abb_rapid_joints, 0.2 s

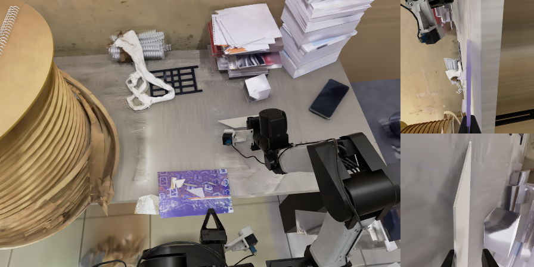R joints 10 108 42 30 2 -87, 445 -152 35, 80 12 -59, 58 6 81, 27. L joints -88 116 22 32 -80 33, 172 5 26, 99 -6 -14, -14 8 -99, 3. Camera -8 40 803, 49 -3 -87, -9 -100 -1
T_ROB_R: MoveAbsJ [10.5,107.7,41.5,30.4,1.9,-87.4], vmax, fine, tool0;
T_ROB_R: g_MoveTo 27.5;
T_ROB_L: MoveAbsJ [-88.5,115.7,22.0,32.4,-80.3,32.9], vmax, fine, tool0;
T_ROB_L: g_MoveTo 2.9;

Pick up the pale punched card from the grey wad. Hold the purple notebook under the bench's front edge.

T_ROB_R: MoveAbsJ [11.0,106.4,37.0,33.4,1.7,-87.0], vmax, fine, tool0;
T_ROB_R: g_MoveTo 28.4;
T_ROB_L: MoveAbsJ [-80.4,124.0,18.7,72.4,-71.4,64.5], vmax, fine, tool0;
T_ROB_L: g_MoveTo 0.0;
